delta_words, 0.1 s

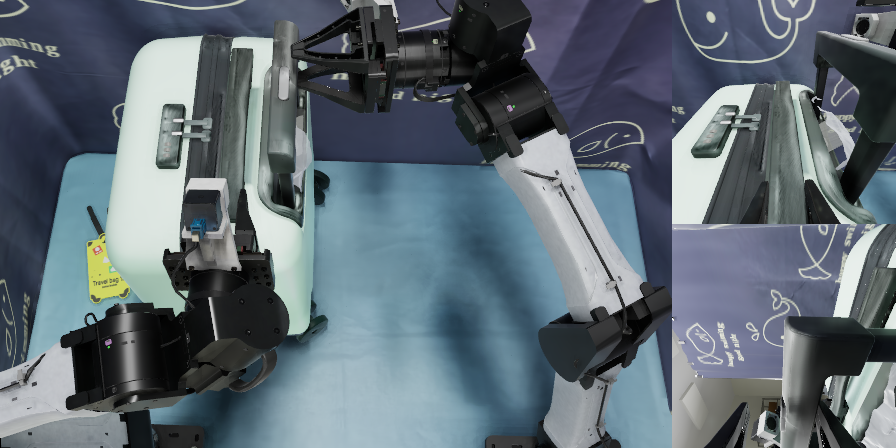R -32 561 419, -100 -1 -7, -1 100 2, 48. L -112 636 301, 1 16 99, 100 -1 -1, 26. Camera 1061, 0 92 40, 100 0 0

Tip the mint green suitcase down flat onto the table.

R left 6 down 15 away 16 tipnear 3 cw 3 tipright 1 close 1 L right 2 down 4 near 1 tipnear 1 cw 1 tipleft 1 close 26
